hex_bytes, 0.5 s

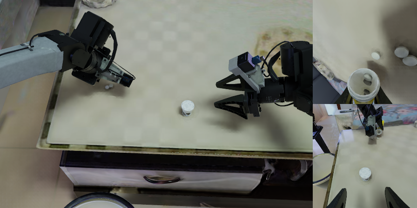R 152 619 453, -92 36 17, 19 2 98, 59. L -163 683 599, 3 81 58, -44 54 -72, 31. Camera 718, 0 82 57, 100 0 0

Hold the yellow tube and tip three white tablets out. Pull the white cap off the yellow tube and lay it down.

8008008008008008005A089273D5E27C1B9B55BFFF
